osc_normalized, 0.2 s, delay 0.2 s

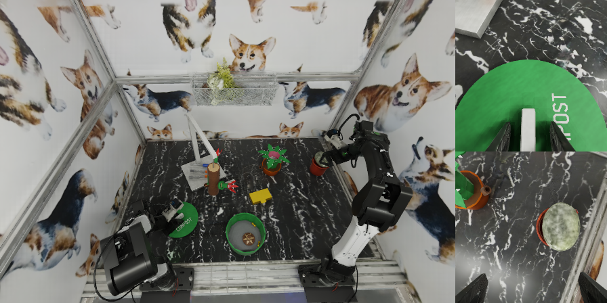R 427 -408 195, 42 19 -89, 36 -93 -3, 93. L 235 293 25, 46 -53 -71, -74 -67 1, 42. Camera -129 70 893, 66 -1 -75, -2 -100 -1

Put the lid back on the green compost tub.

[0.003, 0.003, -0.001, 0.000, 0.000, 0.000, -0.99, 0.000, 0.000, 0.000, 0.000, 0.000, 0.000, 0.14]
